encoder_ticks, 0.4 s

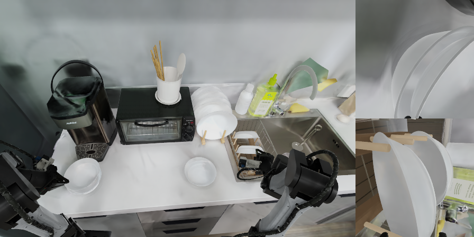R joints -26 109 26 57 -25 -102, 389 -418 39, 91 3 -40, 40 1 91, 43. L joints 52 90 52 -64 31 22, 195 417 73, 30 -47 -83, 46 -69 55, 5. Camera -113 -20 813, 68 0 -73, 3 -100 3
1758,3286,2341,2692,1763,887,43,2636,3075,2639,1321,2404,2296,5

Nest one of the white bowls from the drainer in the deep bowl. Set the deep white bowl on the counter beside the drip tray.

1768,3304,2367,2705,1766,903,18,2637,3080,2628,1325,2406,2303,28
